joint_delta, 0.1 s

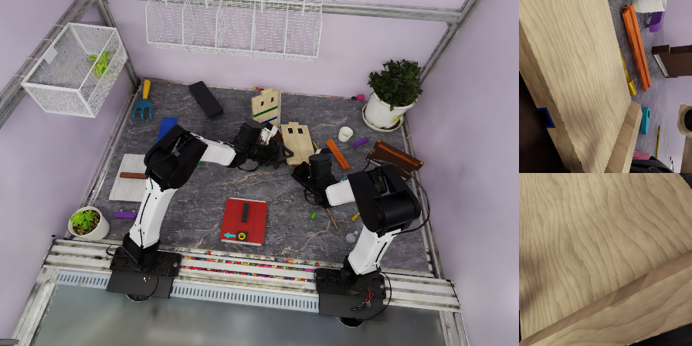R joints 22 103 33 32 -6 53, 372 -138 13, 68 37 -63, -19 -74 -65, 0. L joints -34 129 75 21 36 -54, 402 -93 48, 22 -87 -44, -13 -47 87, 40. Camera -160 -30 888, 50 3 -87, 10 -100 2

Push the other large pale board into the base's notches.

L503494495508494497501
